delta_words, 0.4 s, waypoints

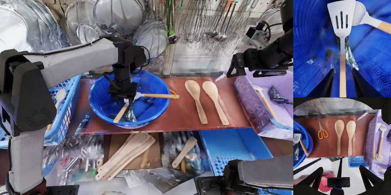R 330 267 362, -4 90 43, 100 1 6, 92. L -77 437 373, -1 100 1, 99 2 -10, 44. Camera 558, 2 74 68, 100 -3 0

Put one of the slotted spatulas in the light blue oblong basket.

L left 1 down 41 near 7 tipaway 1 ccw 1 close 1
